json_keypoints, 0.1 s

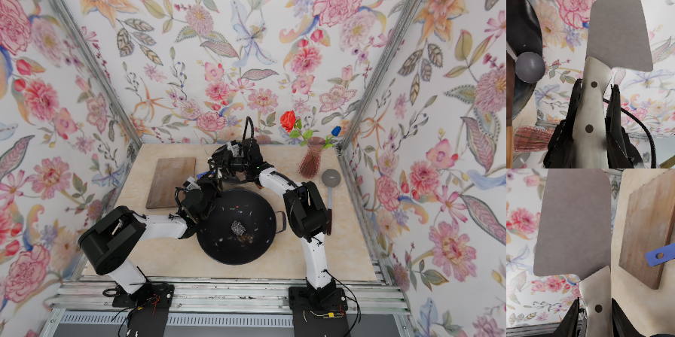R 438 93 218, 15 97 -19, 11 -21 -97, 32. L 398 72 218, 98 -20 6, -1 26 96, 28. Camera -124 -72 875, 64 0 -77, 1 -100 1
{"right": {"points": [419.4, -23.3, 240.6, 435.1, 98.5, 243.4, 440.7, 87.8, 192.8]}, "left": {"points": [281.1, 96.3, 210.5, 398.2, 78.2, 241.0, 398.5, 65.6, 194.9]}}

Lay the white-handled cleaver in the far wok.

{"right": {"points": [429.6, -40.0, 245.5, 448.2, 76.9, 223.4, 451.7, 71.1, 204.6]}, "left": {"points": [249.7, 99.7, 216.5, 367.5, 82.0, 255.7, 366.0, 64.6, 185.3]}}
